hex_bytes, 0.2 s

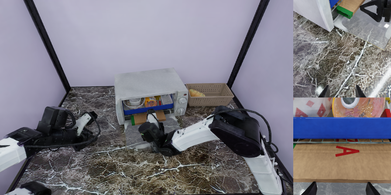R 10 633 509, -15 39 91, 99 1 16, 63. L -237 557 388, 49 71 50, 72 0 -70, 34. Camera 684, -1 66 75, 100 2 0

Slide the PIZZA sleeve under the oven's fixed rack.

8448068997FB7F97F956C800800800800800800A4D
